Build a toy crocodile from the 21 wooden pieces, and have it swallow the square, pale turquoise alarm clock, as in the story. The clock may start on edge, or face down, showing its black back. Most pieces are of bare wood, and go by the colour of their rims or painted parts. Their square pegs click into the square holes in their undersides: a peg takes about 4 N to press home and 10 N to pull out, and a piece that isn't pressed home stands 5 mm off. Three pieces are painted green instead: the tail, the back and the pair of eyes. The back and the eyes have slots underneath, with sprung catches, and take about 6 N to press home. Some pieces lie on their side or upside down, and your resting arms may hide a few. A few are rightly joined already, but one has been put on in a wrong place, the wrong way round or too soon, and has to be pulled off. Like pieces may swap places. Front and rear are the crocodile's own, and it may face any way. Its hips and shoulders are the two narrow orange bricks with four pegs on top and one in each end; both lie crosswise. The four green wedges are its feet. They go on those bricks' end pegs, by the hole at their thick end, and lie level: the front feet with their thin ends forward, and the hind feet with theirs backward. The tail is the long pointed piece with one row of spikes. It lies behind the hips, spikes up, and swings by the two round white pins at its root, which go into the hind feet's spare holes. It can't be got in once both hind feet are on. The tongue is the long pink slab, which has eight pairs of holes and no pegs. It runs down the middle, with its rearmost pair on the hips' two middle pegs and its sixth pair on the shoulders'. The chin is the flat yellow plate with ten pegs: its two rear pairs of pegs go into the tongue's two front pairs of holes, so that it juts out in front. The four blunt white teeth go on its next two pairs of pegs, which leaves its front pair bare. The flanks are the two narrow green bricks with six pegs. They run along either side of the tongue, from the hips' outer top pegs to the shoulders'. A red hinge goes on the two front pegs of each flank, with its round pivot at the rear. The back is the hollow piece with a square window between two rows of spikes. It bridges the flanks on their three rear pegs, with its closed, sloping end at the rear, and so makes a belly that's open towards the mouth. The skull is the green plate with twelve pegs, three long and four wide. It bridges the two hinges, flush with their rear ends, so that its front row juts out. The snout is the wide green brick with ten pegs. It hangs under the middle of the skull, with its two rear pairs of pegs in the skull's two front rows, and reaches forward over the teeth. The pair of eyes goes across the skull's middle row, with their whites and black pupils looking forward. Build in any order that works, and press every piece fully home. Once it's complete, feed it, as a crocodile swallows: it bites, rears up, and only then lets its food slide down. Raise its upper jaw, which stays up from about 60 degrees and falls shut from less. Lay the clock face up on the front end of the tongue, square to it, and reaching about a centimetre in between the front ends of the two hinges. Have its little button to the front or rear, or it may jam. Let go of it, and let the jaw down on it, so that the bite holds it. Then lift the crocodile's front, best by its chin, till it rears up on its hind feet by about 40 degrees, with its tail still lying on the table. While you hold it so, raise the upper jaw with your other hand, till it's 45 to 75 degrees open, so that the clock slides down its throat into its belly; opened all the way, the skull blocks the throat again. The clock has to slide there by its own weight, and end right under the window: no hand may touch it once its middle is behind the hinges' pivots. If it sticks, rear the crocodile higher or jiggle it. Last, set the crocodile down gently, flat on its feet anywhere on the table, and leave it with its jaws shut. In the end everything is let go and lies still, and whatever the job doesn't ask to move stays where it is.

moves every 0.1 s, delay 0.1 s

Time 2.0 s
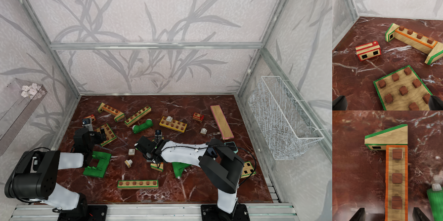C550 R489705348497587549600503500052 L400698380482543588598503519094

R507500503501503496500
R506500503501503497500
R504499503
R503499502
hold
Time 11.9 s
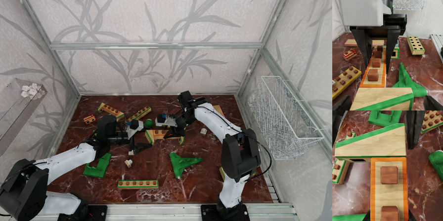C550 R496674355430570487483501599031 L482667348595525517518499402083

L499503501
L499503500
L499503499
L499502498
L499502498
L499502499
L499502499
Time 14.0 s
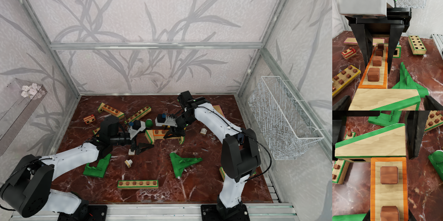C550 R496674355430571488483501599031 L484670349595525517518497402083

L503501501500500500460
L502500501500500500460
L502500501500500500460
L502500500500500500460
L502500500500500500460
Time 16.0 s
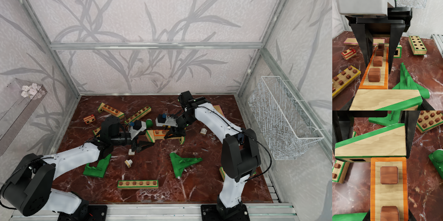C550 R497675355431571487483501599031 L485670349595525517518498402063

R514511502499503493490 L489493511503494499490
R542530506497508478490 L486491515504493499490
R571549510495514464490 L482488517505491499490
R568547509495513465490 L484488516504492499490
R567546508495513466490 L484488515504492499490
R542527505498507481490 L485490510503495499490
R518509502500501496490 L486492505502497499490
R514505502500500499490 L486493500501499499490
R510501502501499501490 L487495495500501500490
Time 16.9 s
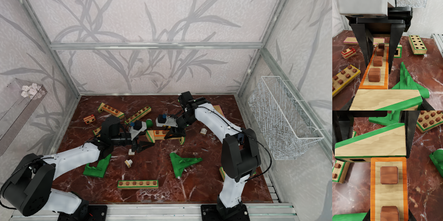C550 R497675355430570487483502599031 L485670349595526517519497402063

R512502503 L487495495
R512503503 L487496496
R513504503 L487497497
R514505503 L488498497
R514505503 L488498497
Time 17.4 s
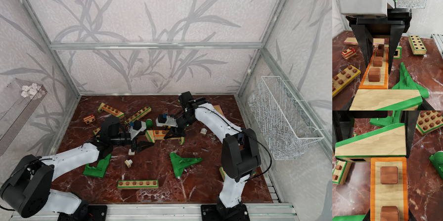C550 R496675355429569486483502598031 L485670349595526518519497402063

R514505503 L488498497
R514505504501500497490 L489498497
R514505504501501497490 L489499498
R514505504501501497490 L489499498
R514505504501501496490 L489499498
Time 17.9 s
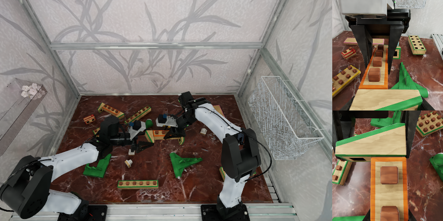C550 R496674354428568486481501598031 L484669348595526517518498402063

R514505504501501496490 L489499498
R514505504501501496490 L489499498
R514506504501501496490 L489500498
R514506505501501496490 L490500498
R514506505501501496490 L490500498
R514506505501501496490 L490500498
R515506505501502496490 L490500498
R514508503500502494490 L489497505501497500490
R514511502499503493490 L489493511503494500490
R550534507496510475490 L483490517504491499490
R586558512494517457490 L477487522505488499490
R584556511494516458490 L478487522505489499490
R582555510494515459490 L478487521505489499490
R551532506497508477490 L481489513504493499490
R521509502499501496490 L483492506502496499490
R517506502500500498490 L484494501501498500490
R513503503500500500490 L485496497500500500490
R515505503 L486498497
R516507505 L487499499
R517508505501501497490 L487499499
R517508505501501496490 L487499499
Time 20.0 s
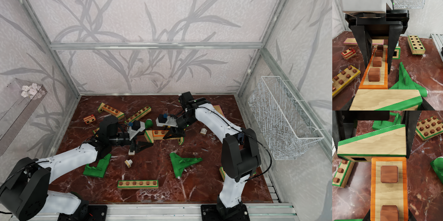C550 R495674354426566485480501598031 L484668348595526517518498402063

R517508505501501496490 L487499499
R517507505501501496490 L487499499
R517508505501501496490 L487499499
R517507505501501496490 L487499499
R517508505501501496490 L487499499
R517508505501501496490 L487499499
R517508505501501496490 L487499499
R517508505501501496490 L487499499
R517508505501501496490 L487499499
R516509504500502494490 L488497505501497500490
R514510502499503492490 L488494512503494500490
R556539507495511471490 L481490519504490500490
R599567513492519450490 L473485527506486500490
R596565511492518451490 L473486526506486500490
R594563510492517452490 L474486525506487499490
R557536506496509474490 L478489515504491499490
R520508502499500497490 L482492506502496500490
R516506502500500499490 L484494501501499500490
R513504502500500501490 L485497496500500500490
R515505503 L486498498
R516506504 L486498498
R517506505501501497490 L487498499
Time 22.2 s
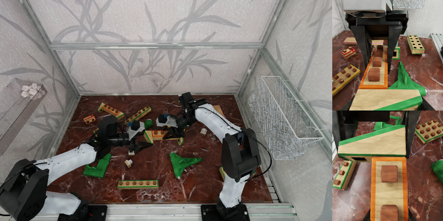C550 R495673353425564483480501598031 L483668347595526517518498402063

R517506505501501497490 L487498499
R518506505501501497490 L487498499
R518506505501501497490 L487498499
R517506505501501497490 L487498499
R517506505501501497490 L487498499
R517506505501501497490 L487498499
R518506505501501497490 L487498499
R518506505501501497490 L487498499
R518506505501501497490 L487498499
R518506505501501497490 L487499499
R513505504 L491499499
R509504502500500498490 L493499500
R507503502 L495499500
R504502501500500499490 L497500500
R501501501 L499500500
hold
L499500501500500500515
L498500501500499500515
L498500501500499500513
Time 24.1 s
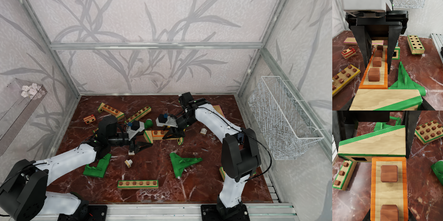C550 R495673354425564484480501598031 L483668347595526517518498402069

L498500501
R497499497 L498500502
R497499497 L498500501
R497499497 L499500501
R498499498
R498499499 L496499500
R499499499 L493498499
L494498499
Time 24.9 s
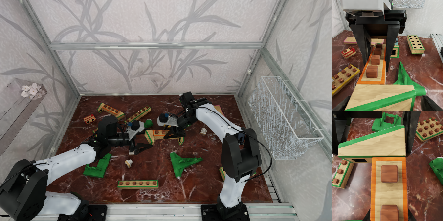C550 R496673354425564485481501598031 L483668347595526517519497402076

R499501498 L495499498
R499501499 L498500497
L498501498
L498501498
L498501498
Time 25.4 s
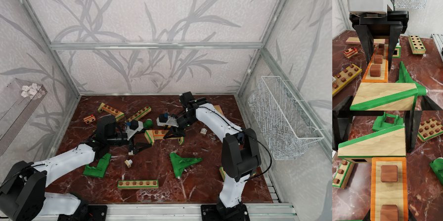C550 R496673354425565484481501598031 L482667348595526519520498402076

L499500497
L500500497
L500499498
hold
hold
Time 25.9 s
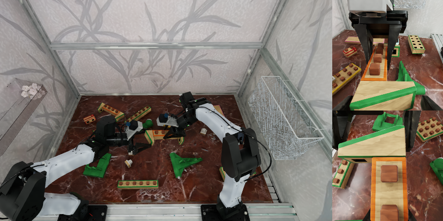C550 R496673354425565484480501598031 L481667347595526518519497402076

hold
hold
L502500501500500500506
L503501502500500501506
L505501503
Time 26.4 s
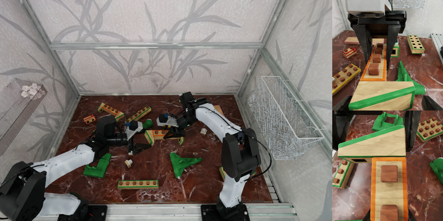C550 R496673354425565484480501598031 L481667347595526518519497402080

L507502503
L508501504
L507501506500499501500
L507501506
L506500506
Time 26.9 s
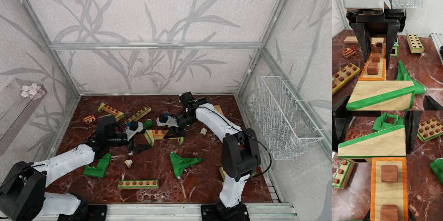C550 R495673354425564484480501598031 L482668347595527517519497402081

L506499506501498501460
L506499506501498501460
L506499505500499501460
L506498504500499500460
L505498504500499500460
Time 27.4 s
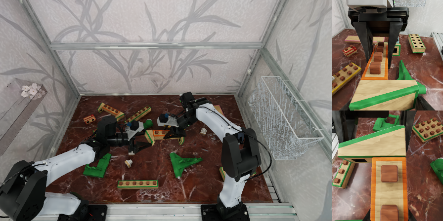C550 R496673354425564484480501598031 L482668348594527518520497402063

R497500499 L503498502500499500460
R497500498 L503498501
R497500498 L502498501
R497500498 L502498501
R497500498 L502498500
R496500498 L502498500
R496500497 L502498500
R496500497 L502498500
R496500498 L502498500
R496500498 L502498500
R496500498 L502498500
R496500497 L502498500
R496500498 L502498500
R496500498 L502498500
R496500497 L502498500500501499515
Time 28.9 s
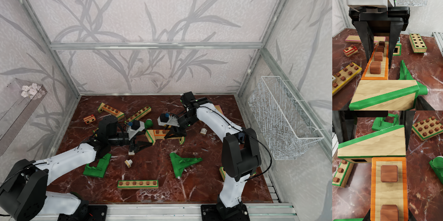C550 R497674355425564485481501598031 L483668348594528519520498402062

R496500498 L502497500500501499515
R496500497 L502498500500500499514
R500500500 L498498501
R505500503 L497498501
R505500503 L497499500
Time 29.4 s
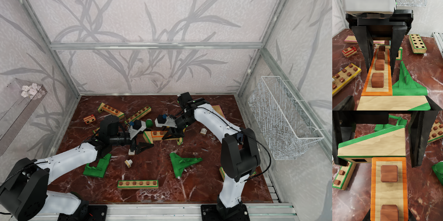C550 R494673353425564483478501598031 L484668348594528518520497402076

R504500502 L497499500
R503500502 L497500499
L492499497
L487497496
L480496494
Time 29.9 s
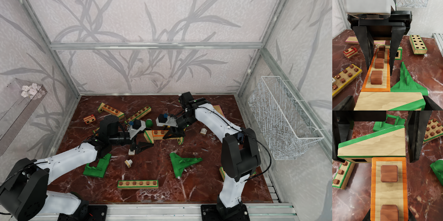C550 R495673354425564484480501598031 L484668349594527519520498402076

L477497490
L482502491484499499496
L489506493469495496500
L496509494456492493493
L498507496449490491495
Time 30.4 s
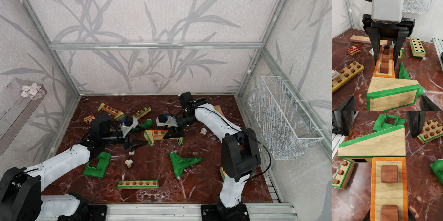C550 R495673354425564484480501598031 L477664349594526521525486404072

L497505498446488490492
L497504499445487490495
L498503500444487490493
L499502501444487490495
L499501503445487489492
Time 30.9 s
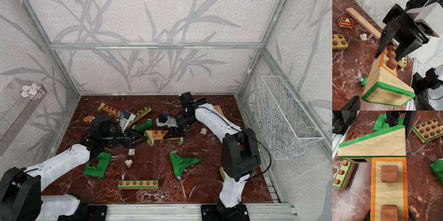C550 R495673354425564484480502598031 L476665348594527520534432435061

L499501504445487489495
L499502503445487489493
L499500503445487489495
L499499502460490492500
L500500502474494495500
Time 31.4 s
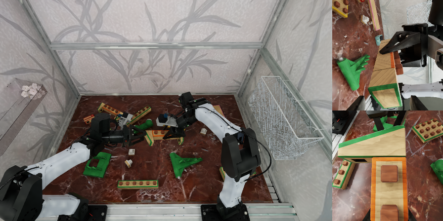C550 R495673354425564484480502598031 L476665349594527519529405493051

L500501501485498498500
L500501501492499499500
L500501501495500500500
L500501501496501500500
hold
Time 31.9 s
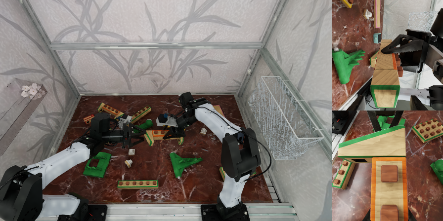C550 R495673354425564484480502598031 L476665350594527519526404510051

hold
hold
L504502500
L508503501501502501500
L508503501
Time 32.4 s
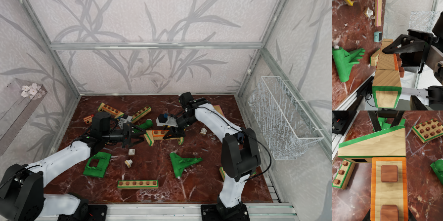C550 R495673354425564484480502598031 L476666350594528517526404512051

L509502502
L511501500502502500500
L512501501503502500500
L512500502503502500500
L511499503504502500500
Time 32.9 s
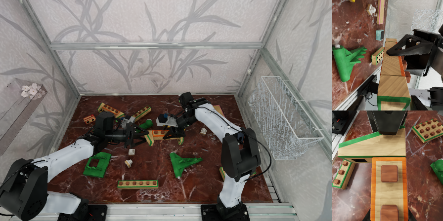C550 R495673354425564484480502598031 L478668350594530514528405514051

L510498503504501500500
L508497503505501500500
L506497502505500500500
L505497502505500499460
L504497502505500499460
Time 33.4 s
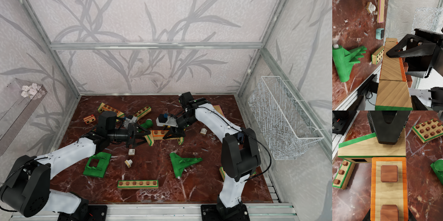C550 R495673354425564484480501598031 L480669350595530513528405514051

L503499501504499500467
L503500501503499500470
L503500501503499500470
L502500501503500500470
R499499499
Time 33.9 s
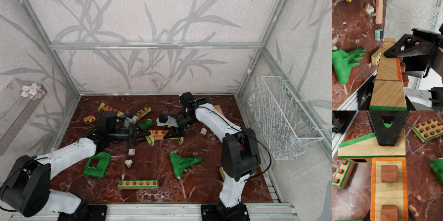C550 R495674354425564484480501598031 L481668351595529514528405512032

R499499499
hold
hold
hold
hold
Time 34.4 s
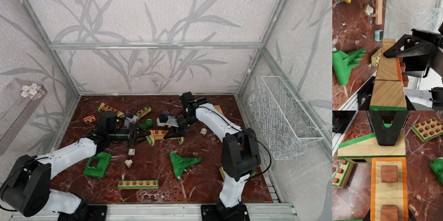C550 R496674354425564484480501598031 L481668351595529514528405511031

R506505501499502497490 L495494503501499499490
R514511502499503492490 L489488506502497498490
R551539509497510473490 L485484508503496497490
R587566514494516454490 L482480509504496497490
R585564513494516455490 L483480509504496497490
R581562511494515456490 L484480508504496496490
R514514493497498492490 L494484497502501497490
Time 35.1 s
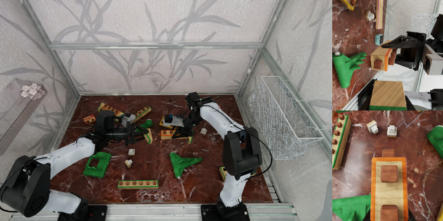C550 R510682359439579491493506600031 L478667354594528519527404511031

R455468481503485524490 L498495490498504499490
R448459482504484530490 L499503487495504501490
R458462488505488527490 L500507484494505502490
R479473496505493517490 L499507485493504502490
R492481500505496509490 L498506487493504502490
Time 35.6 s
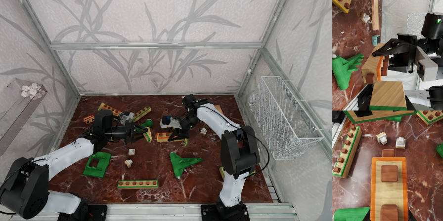C550 R500679355429568482482507598031 L478665353595527518526404507031

R497487501505498505490 L497505489493502501490
R500490501505498503490 L497504491494502501490
R501492500504498502490 L497503491494502501490
R501493500504498501490 L497503491494502501490
R502493500504499501490 L497502493495501501490
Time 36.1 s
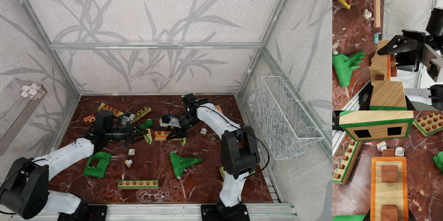C550 R499677355426564482480504598031 L478667352595528516527404509031

R502494500 L497500495497501500490
R502496499 L497499497
L498499499
R501502500
R501503500
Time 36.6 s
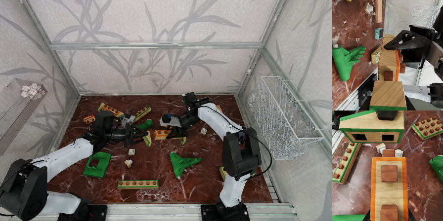C550 R499674355425564484479500598031 L478667350595529513527405511031

R501503500
R501503500
R501503500
R500503499
R500503499
R500503499
R500503499
R507504499499503497490 L496504506500498502490
R514505498498505495490 L493507511501497504490
R532506495497514491490 L481515524504494509490
R547505494497522486490 L473522536507491513490
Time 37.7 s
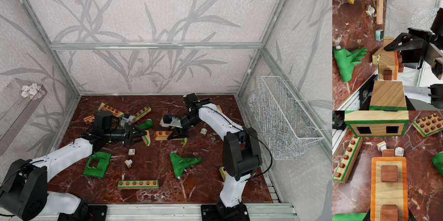C550 R501676354426565484482503598031 L476668351594530515528405511031

R558503492496531482490 L459528548511489521490
R561503494495537480490 L451533551514488526490
R560506495493542480490 L443534547515490532490
R560509496492545481490 L440536540515492536490
R558510497492547482490 L437536531512496540490
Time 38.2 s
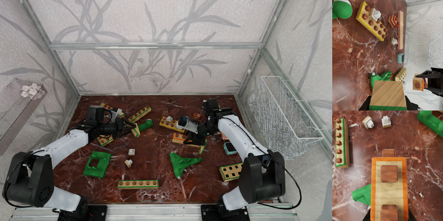C550 R522676348437577506522510597031 L459676368581547534550413503031

R558509498493549483490 L435536525510499542490
R558507498494550485490 L433536517505503544490
R560506499495551486490 L431536510502506544490
R562506498496552487490 L429536502497510544490
R563506497497552488490 L428536496493513544490
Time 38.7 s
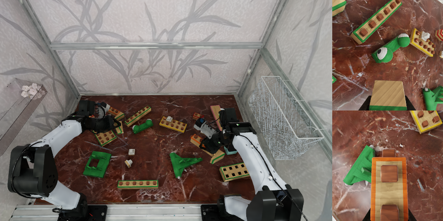C550 R540678344458587526568511572031 L437685378555571544581441495031

R563506496498550489490 L427535489489517542490
R562504495499548490490 L427534483485520540490
R556503496500540492490 L425534475481523536490
R550503496501534493490 L425533470478525534490
R538502498501524494490 L427533464477526529490
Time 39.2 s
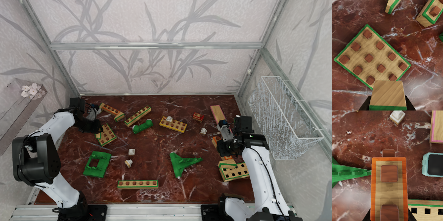C550 R563679340488591539598505518031 L407697376519594530597486480031

R529501500502517494490 L430531460476527524490
R519499503502510495490 L442529463478524518490
R514499504502507495490 L452528469481521514490
R511498505502505495490 L473524479486516508490
R510498505502504495490 L488522486490511504490
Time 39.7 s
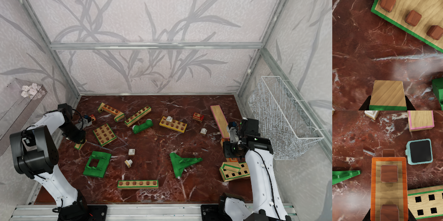C550 R569680338495592540600504503031 L383707366500600508591503458031

R510498505502503495490 L497518490492506502490
R510498505503503495490 L500517491493503501490
R508498505503503496490 L500514491493501501490
R506498505502502497490 L500512491494501501490
R504498503 L500511491494501501490
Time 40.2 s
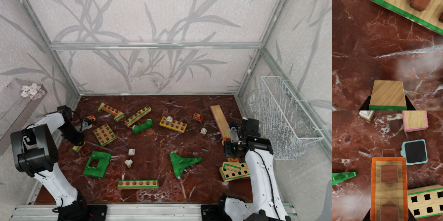C550 R571680339499591541600501500031 L381710365498600506587504452031

R502499502 L501511491493500501490
L500509491493500501490
L501509492494500500490
L501508492494500500490
L501504495496500500490
